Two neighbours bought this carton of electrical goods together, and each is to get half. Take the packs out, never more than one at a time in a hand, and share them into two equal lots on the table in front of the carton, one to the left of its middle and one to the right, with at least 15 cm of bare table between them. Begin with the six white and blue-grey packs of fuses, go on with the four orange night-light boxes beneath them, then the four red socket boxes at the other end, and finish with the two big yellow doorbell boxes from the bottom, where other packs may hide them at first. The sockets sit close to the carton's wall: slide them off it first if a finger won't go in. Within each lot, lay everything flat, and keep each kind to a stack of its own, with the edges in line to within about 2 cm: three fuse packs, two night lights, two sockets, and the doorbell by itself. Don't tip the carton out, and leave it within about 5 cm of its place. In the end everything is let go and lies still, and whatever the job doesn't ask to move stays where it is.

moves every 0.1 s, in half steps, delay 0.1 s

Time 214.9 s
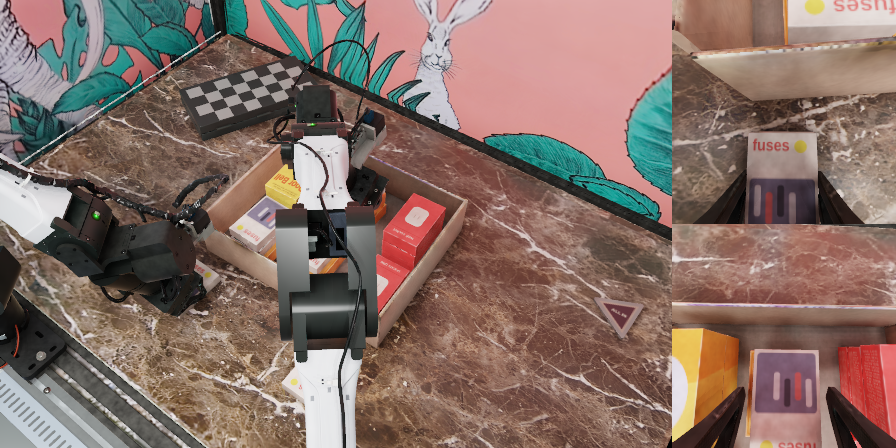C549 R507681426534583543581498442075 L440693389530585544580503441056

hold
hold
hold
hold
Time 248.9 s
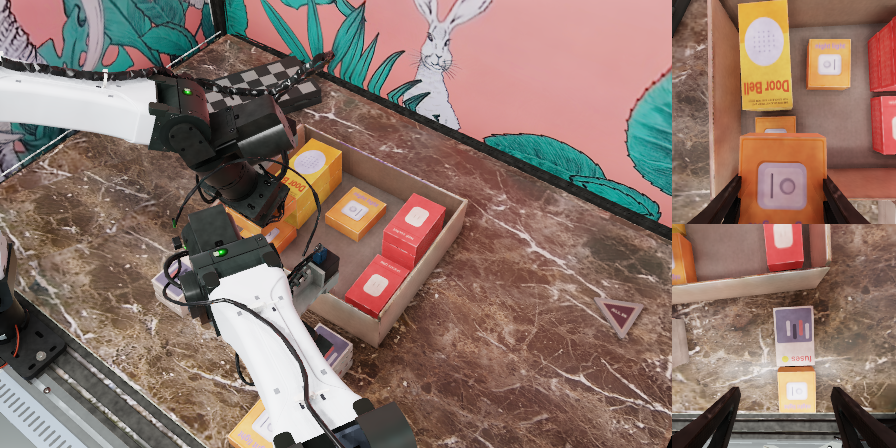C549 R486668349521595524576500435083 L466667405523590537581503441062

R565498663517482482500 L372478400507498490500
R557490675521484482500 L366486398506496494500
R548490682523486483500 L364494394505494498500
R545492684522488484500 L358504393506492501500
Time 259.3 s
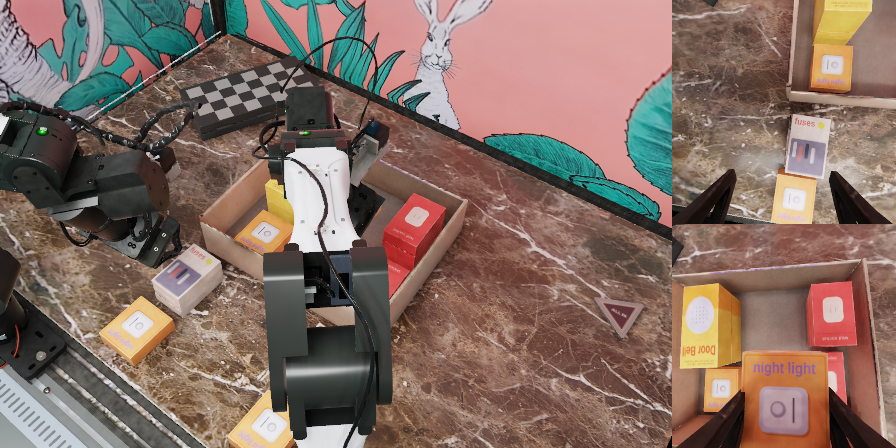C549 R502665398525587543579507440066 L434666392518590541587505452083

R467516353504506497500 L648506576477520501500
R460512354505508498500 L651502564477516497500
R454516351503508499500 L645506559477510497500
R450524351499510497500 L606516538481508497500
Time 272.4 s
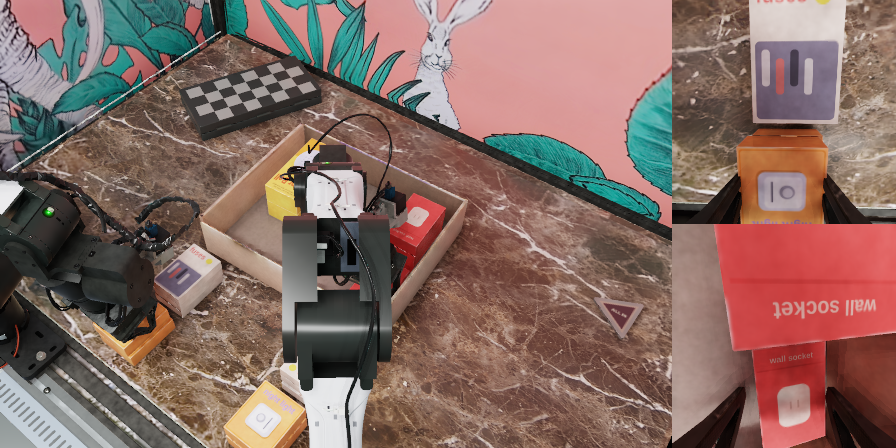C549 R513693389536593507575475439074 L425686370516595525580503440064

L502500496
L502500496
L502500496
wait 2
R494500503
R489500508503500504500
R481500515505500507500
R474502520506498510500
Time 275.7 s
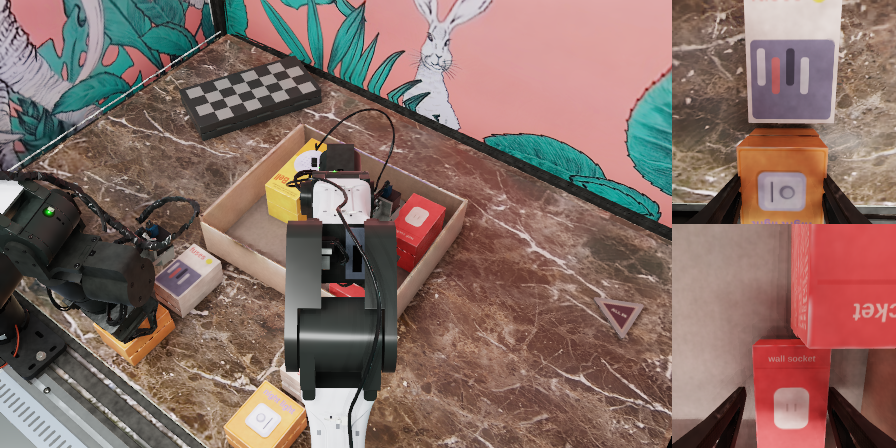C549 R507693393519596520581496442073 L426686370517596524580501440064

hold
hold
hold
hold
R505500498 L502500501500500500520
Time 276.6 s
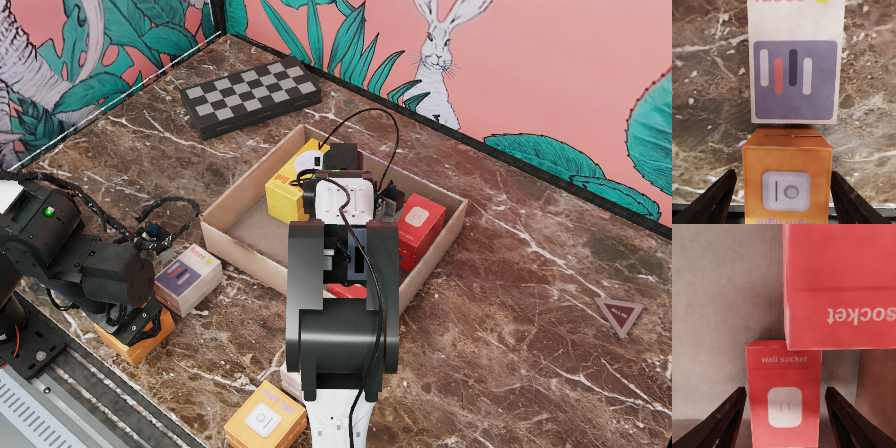C549 R509692393519596519580496441073 L426686370516595525580502440083

R501382498 L501466498
R526362523504500493500 L507418499
R553364537504502484500 L516372499
R589422554504506466500 L564374516502498496500
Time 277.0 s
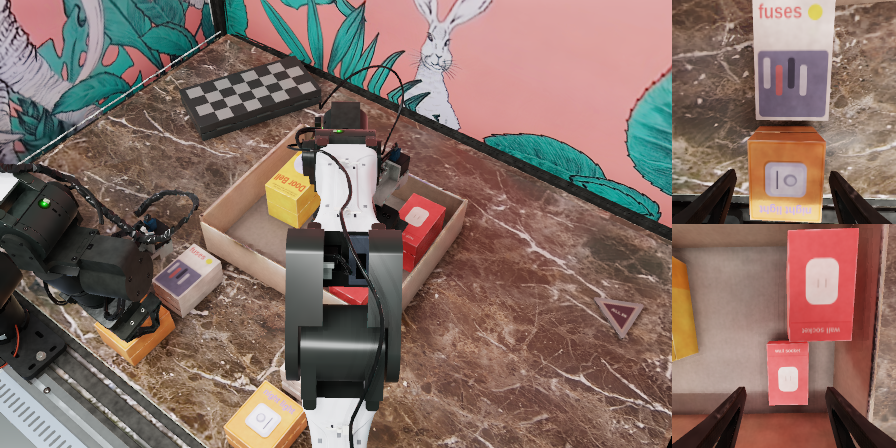C549 R510672398520595525580499440073 L427680370517595525580501440083

R612486566500512453500 L598404534507498499500
R596556553488508462500 L623458549514498503500
R574578544482504475500 L639488549517502502500
R545556526487498486500 L615500539513504498500
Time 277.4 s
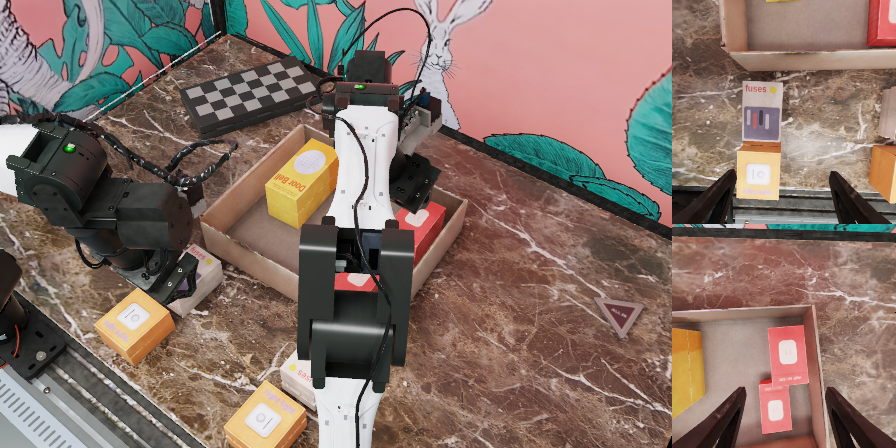C549 R524663407538588529575489435073 L443666374517595528582502443083

R524524519496498491500 L598490529507504490500
R510516512498496495500 L558488519505504491500
R505516512 L535486512504504493500
R505518512 L521486507504504493500
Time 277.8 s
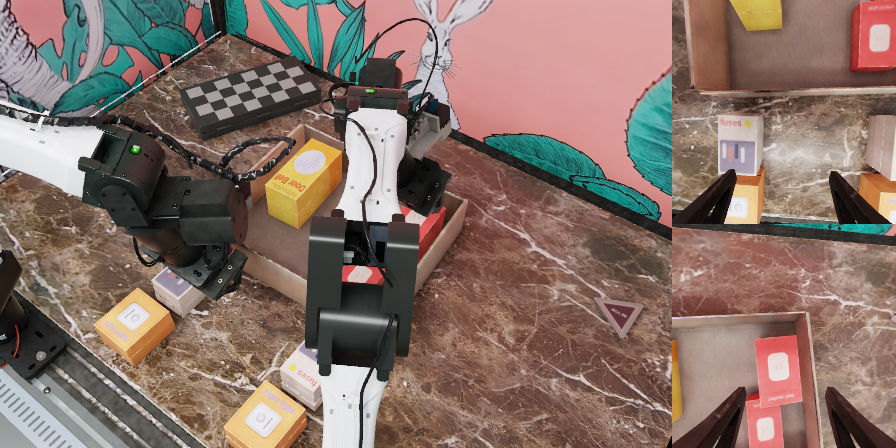C549 R528666409541587526575485435073 L455668377517594530582504443083

R503518511 L517486507503502495500
R503516511 L517486507501502494500
R502518508 L517486507501502494500
R502518505 L515488506501500494500
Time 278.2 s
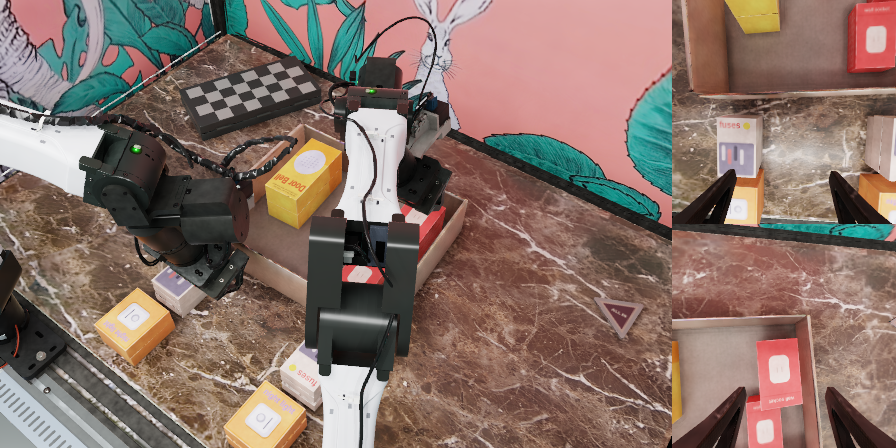C549 R529666410541587527575484436073 L456668378518594531581503442083

R501516503 L512490504
R500508500 L506496501
hold
hold
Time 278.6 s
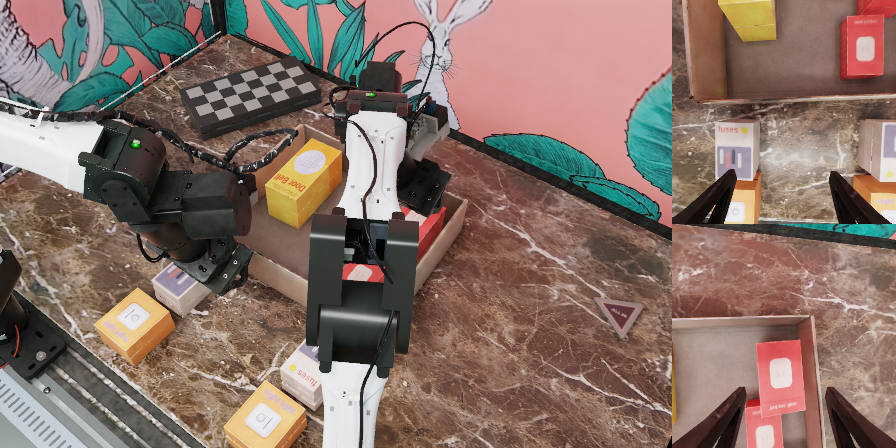C549 R529668411541587527575484436073 L457666378520593531581502442083

hold
R502520501497504496500
R503542506493506492500
R503566506493506492500
R503584504494506494500
R497568501
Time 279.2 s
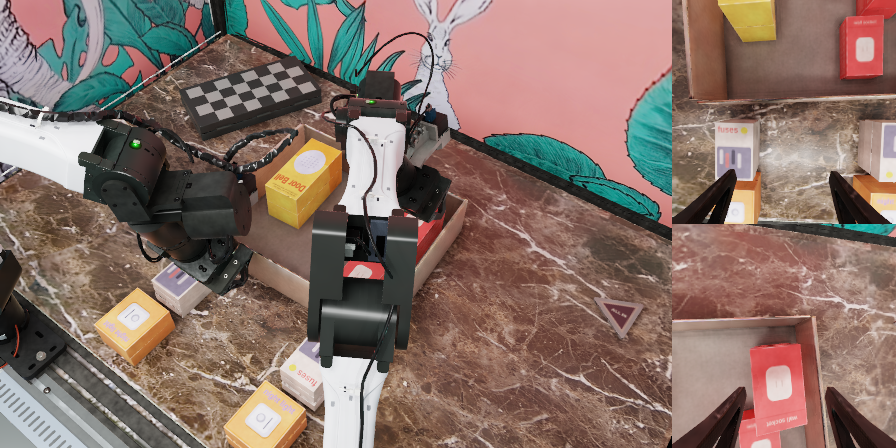C549 R530674411545586523574479436073 L457666378520593531581502442083

R495552502
R493528505
R493516505
R492510502
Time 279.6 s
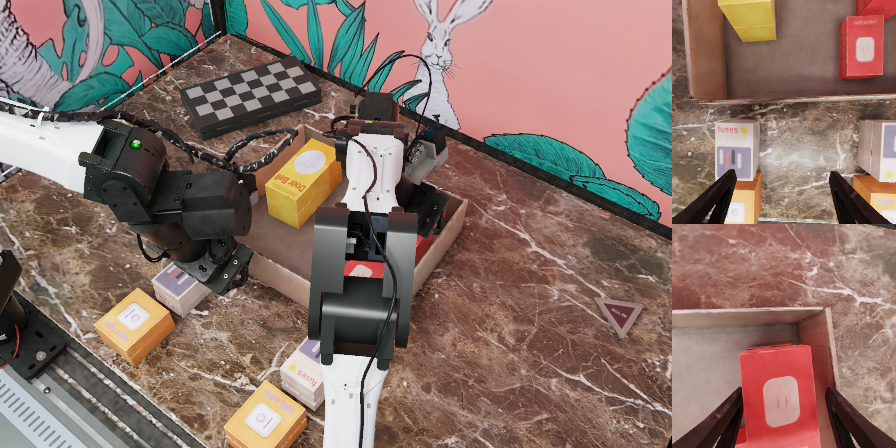C549 R531681411546586523573478435073 L457666378520593531581502442083

R490512497
R491512495
R489512494
R492512494
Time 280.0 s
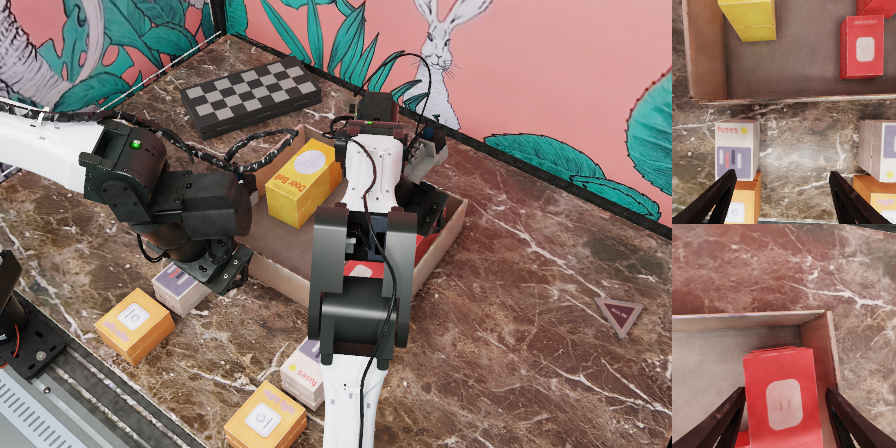C549 R531681412546586524573479435073 L457666378520593531581502442083

R496510495
R500506496
hold
hold
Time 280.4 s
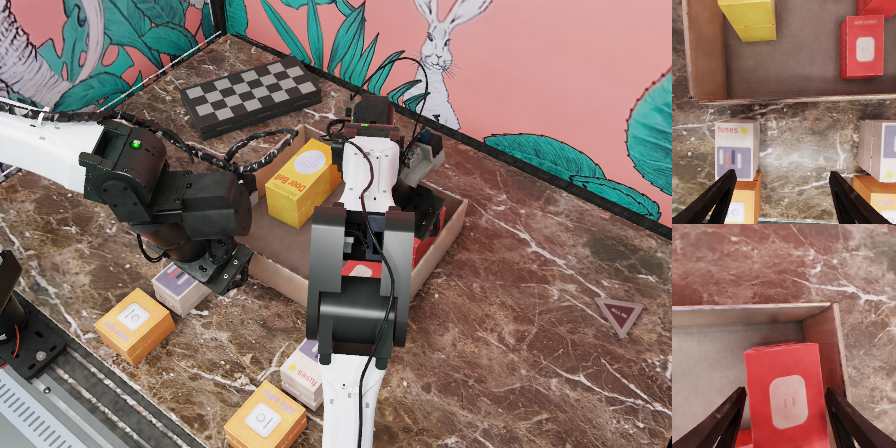C549 R530682411546586523573479435073 L457666378520593531581502442083

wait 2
R497498501503498504500
R493496505506494510500
R492492507512490515500
R490480510517484523500
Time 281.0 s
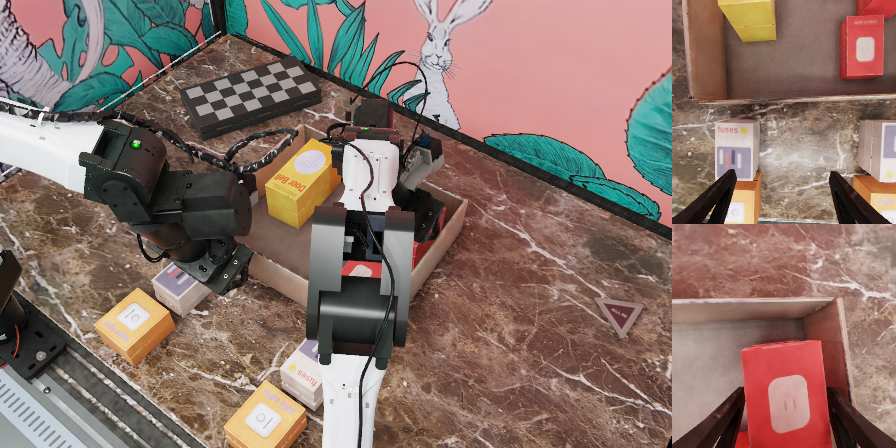C549 R529685410545587522573479435073 L457666378520593531581502442083

R490466515521482525500
R491444522527480526500
R494438524525484520500
R496442520520488513500
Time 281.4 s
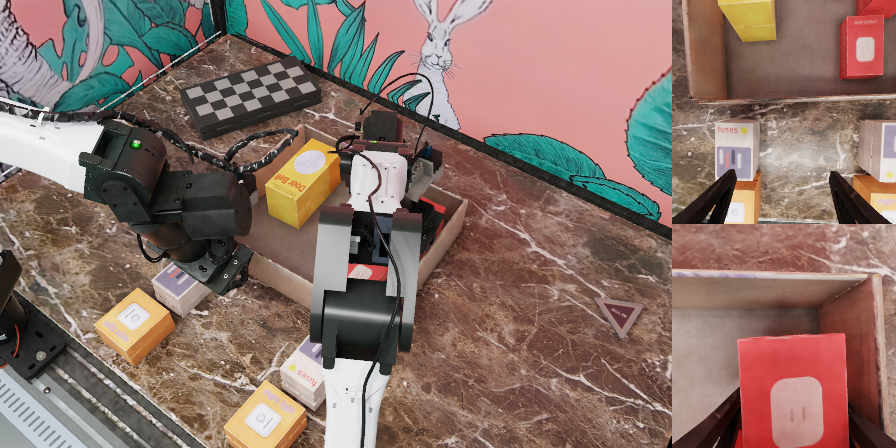C549 R527688410534590527578488439073 L457666378520593531581502442083

R500446518517492507500
R499450515516494504500
R500450513514494503500
R499450511513494505500
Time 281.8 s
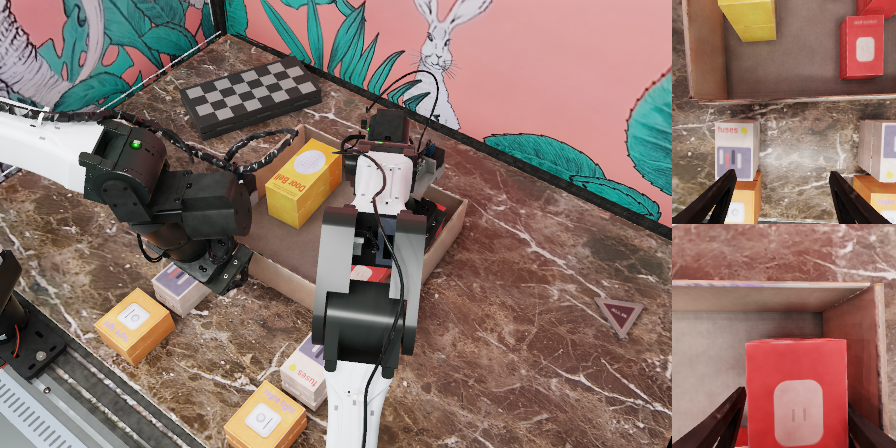C549 R527687411531590530580492440073 L457666378520593531581502442083

R501452512512496502500
R500466509510498503500
R497486505
R496502503
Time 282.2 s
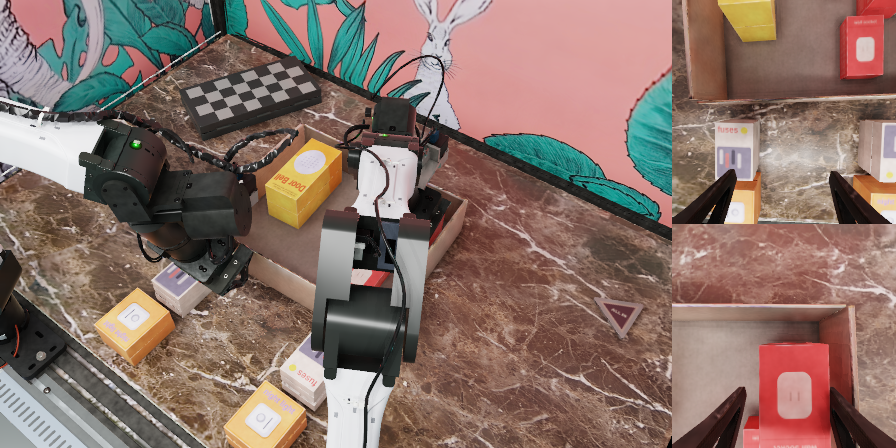C549 R528680412530589535581497441073 L457666378520593531581502442083

R499506502
R499506502
R499506502
R499504502
R499504502
R499504502
R499504502
R500504500
R502504501
R502504501498500499494
R502504501498500499494
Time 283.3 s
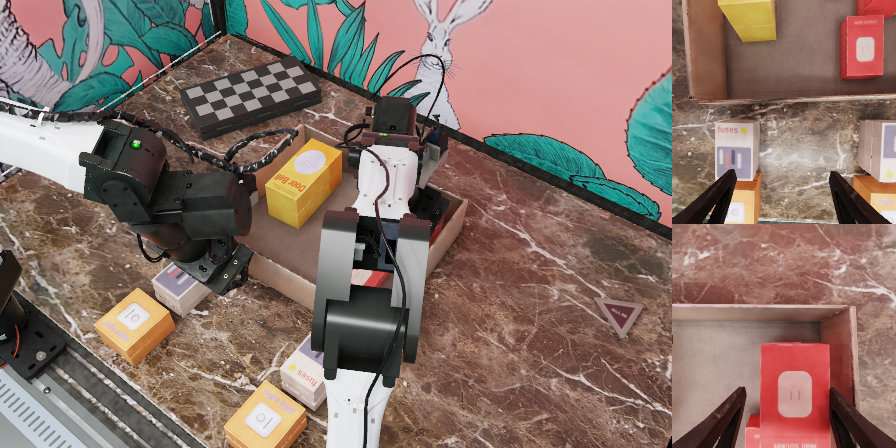C549 R527680412529589536581497441072 L457666378520593531581502442083

R499504502498500499489
R500504500498500499489
R502506501498500499489
R503508499498500499489
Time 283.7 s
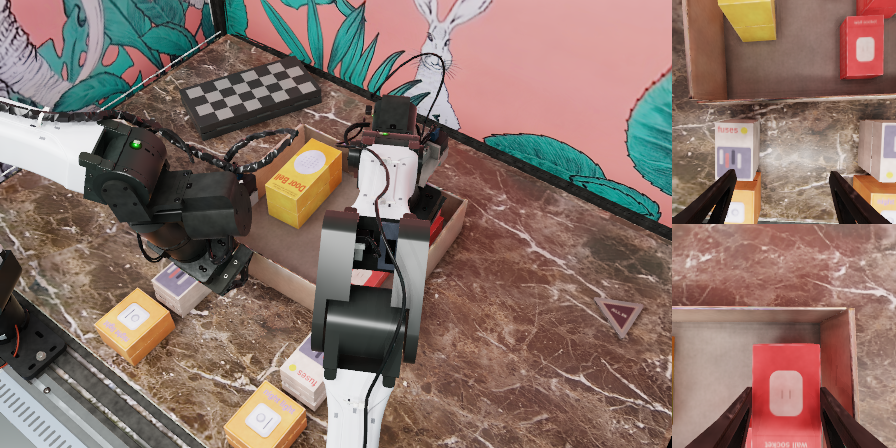C549 R527680413529589536581498441058 L457666378520593531581502442083

R501508498498500499489
R501508498498500499489
R501506498498500499489
R501506498498500499494
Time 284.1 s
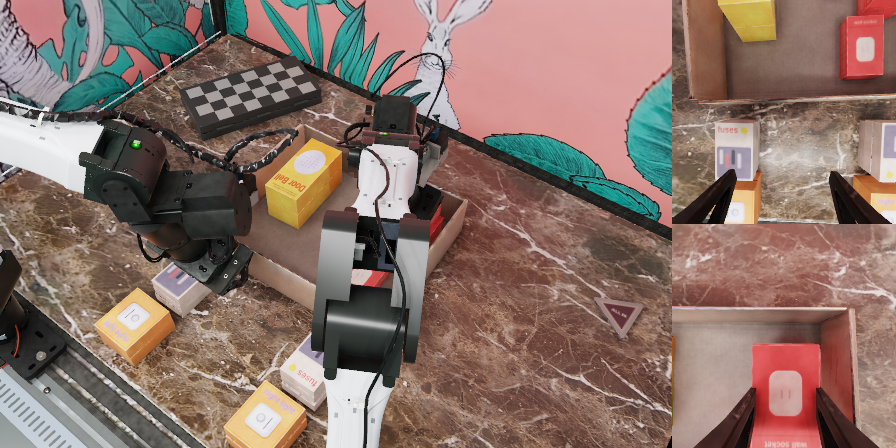C549 R527680413529589536581498441052 L457666378520593531581502442083

R501506498498500499494
R501506498498500499494
R501506498498500499504
R500490500
R498472499
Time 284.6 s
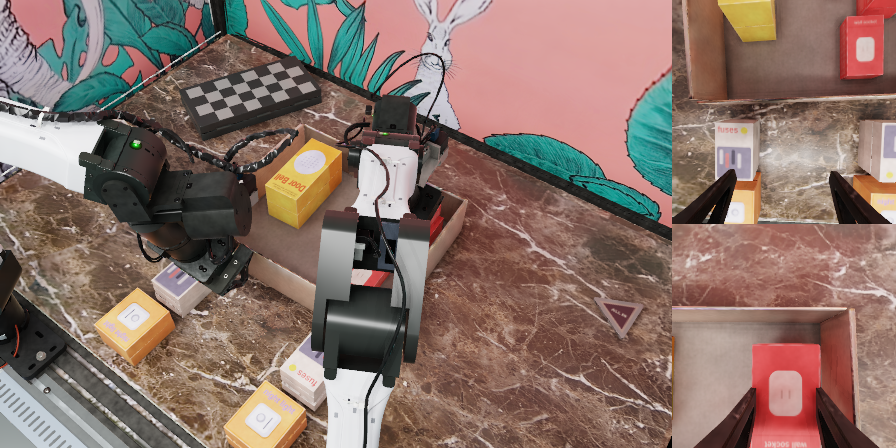C549 R527680413529589536581498441052 L457666378520593531581502442083

R492436477
R487402452
R481402395
R477398347505502498500
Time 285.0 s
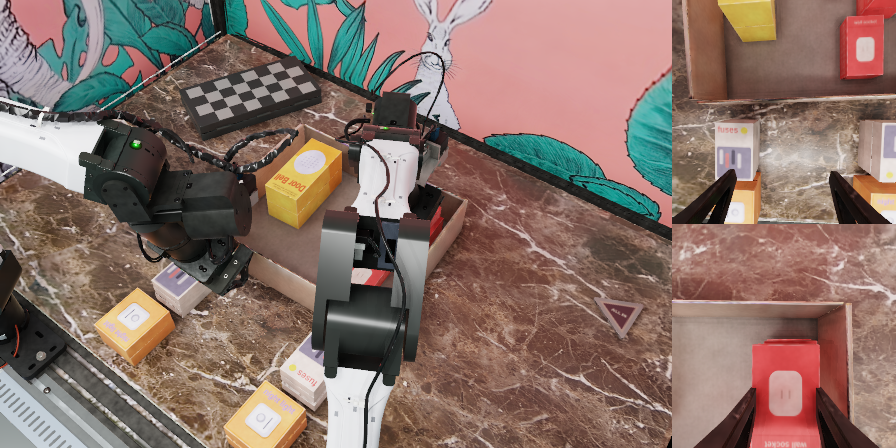C549 R527678410529590532581495441052 L457666378520593531581502442083

R474416314510504498500
R476432322513504498500
R474456328511506497500 L515500510503500499500
R469470336513506498500 L528500519
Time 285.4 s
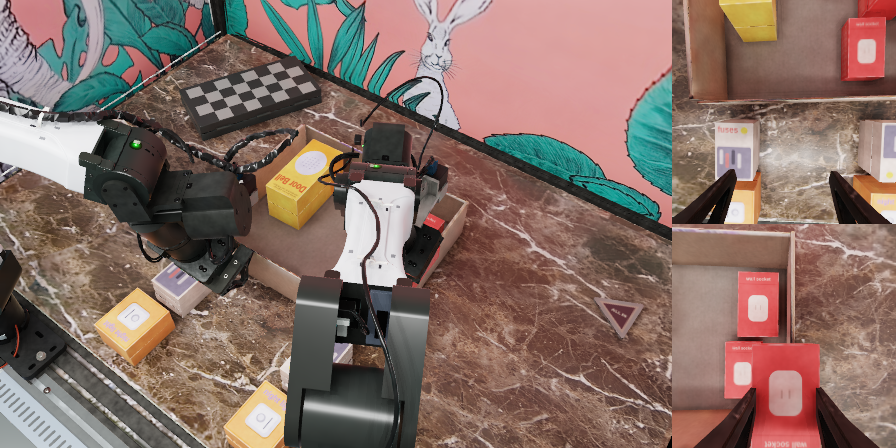C549 R523669380528591531581494441052 L457666378520593531581502442083

R455474338513504498500 L572498543506500497500
R447476339512506499500 L610492561509500491500
R437482337510506498500 L650492564513500489500
R433494331504510500500 L668492555515502490500
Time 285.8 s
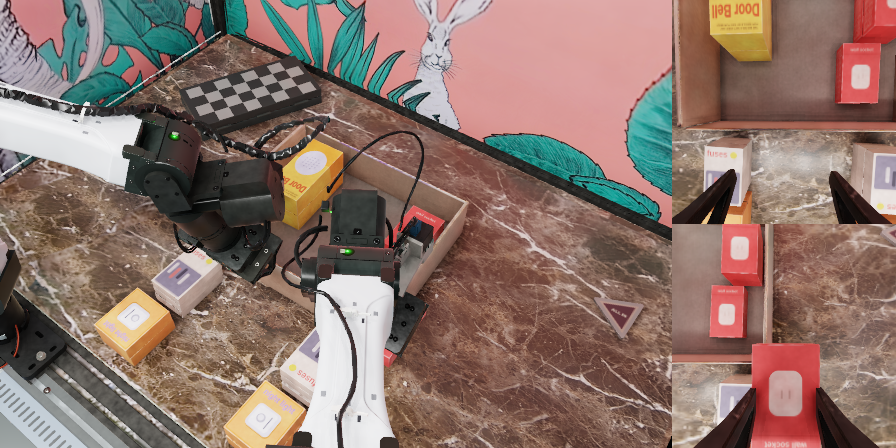C549 R514666355529589535581497442052 L469667385520592533583502445083

R440532339500512500500 L674494535515504490500
R455562350496516500500 L666496520515504490500
R485576395495518497500 L614506511511502497500
R508570438495520497500 L570514505508502502500
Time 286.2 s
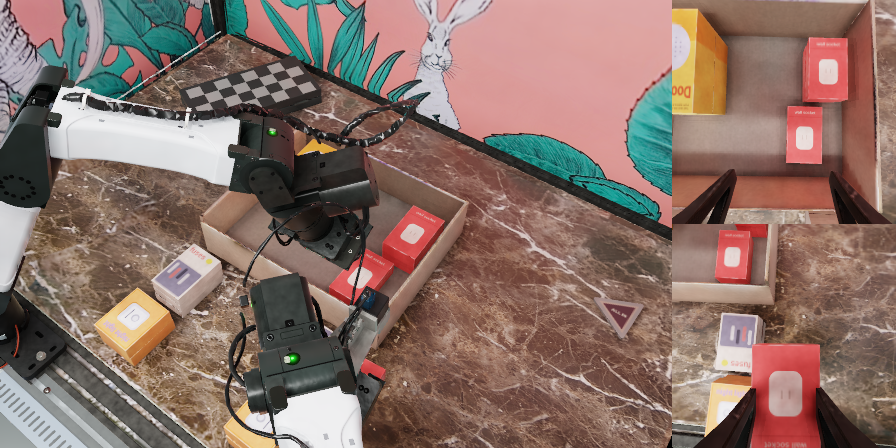C549 R501670333526589538584498446052 L499668391527588539584499445083

R520540475502520496500 L520512501505502507500
R515516492505514498500 L501502498503502506500
R512502499508510498500 L495496497503504504500
R510500498507508499500 L498492495
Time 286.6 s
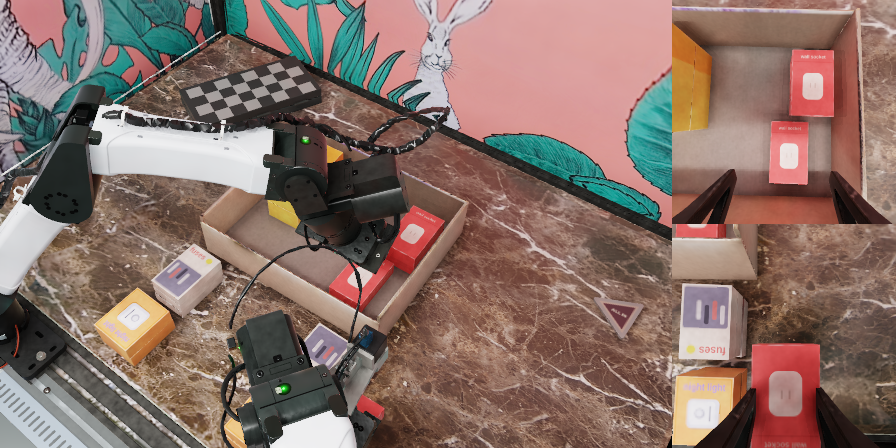C549 R502677327529590533581496441052 L505671392526588540584501446083

R511502497505506498500 L498494495
R510502494504506497500 L498494495
R510502494504504497500 L499494497
R506500497 L498494499
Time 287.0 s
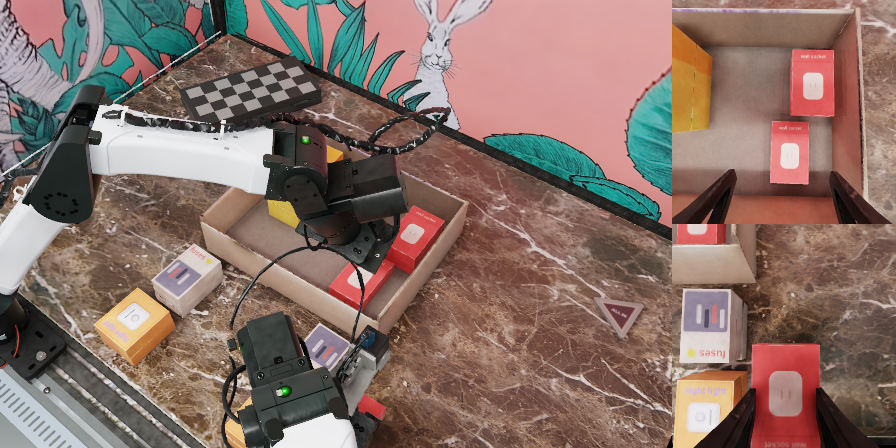C549 R502677328530589535580497439052 L505671392525588541583501445083

R504500497 L498494499
L498494499
L498494499
L498494499
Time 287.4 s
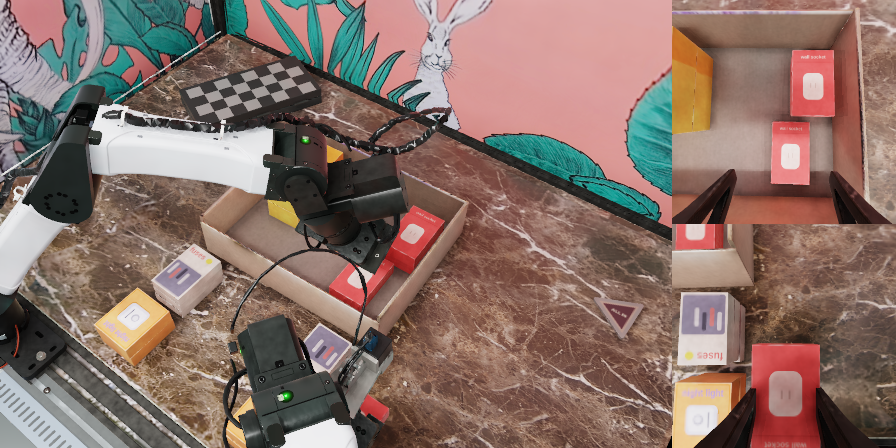C549 R503677327531588535579497439052 L504671392525588541583502444083

L498494499
L498494499
L498494499
L500494500
L500496500
R502526501 L507520499
R504548505 L513544500
R507566508 L520578501
R502566517 L526606502500502500500
R496546525507496504500 L524606501
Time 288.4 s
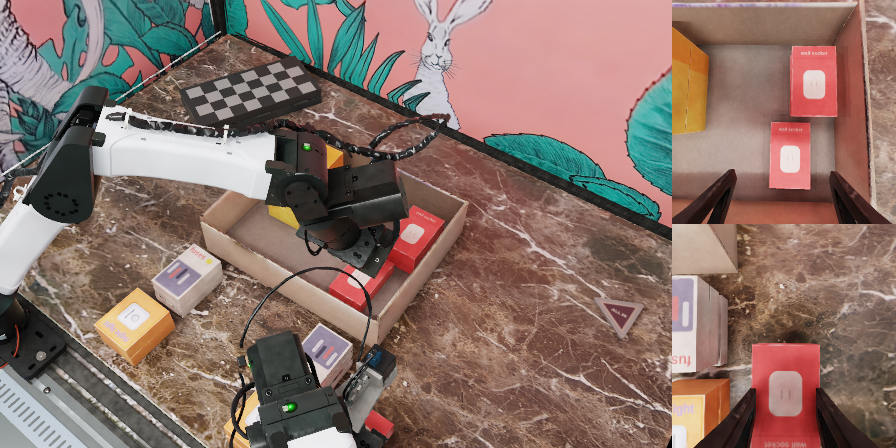C549 R505685325533589532578494437052 L505674392526587541583501444083

R490530527509496505500 L520600501
R487516525509496505500 L512584502
R487514520506496506500 L512568502
R491510513504496505500 L511556501
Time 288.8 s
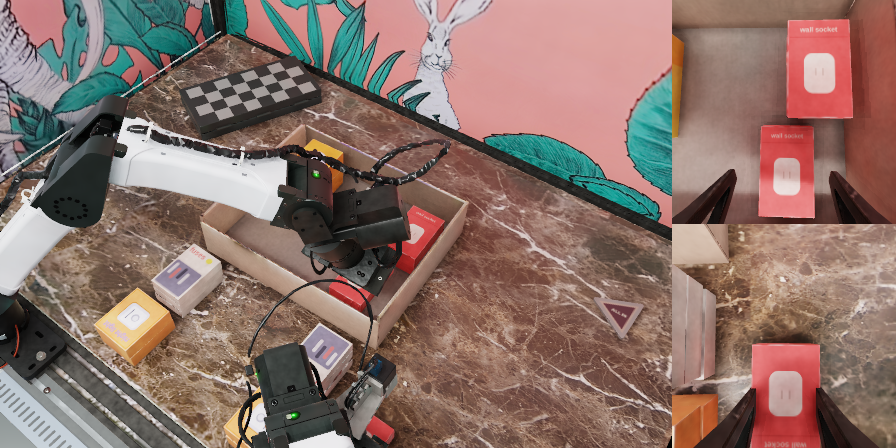C549 R506691327533588533578494437052 L506684392526587541583501444083

R492506511503496504500 L506552501
R491502509503496504500 L502550501
R491502509503496504500 L500548500499500506500
R491502509503498504500 L499548502499500506500
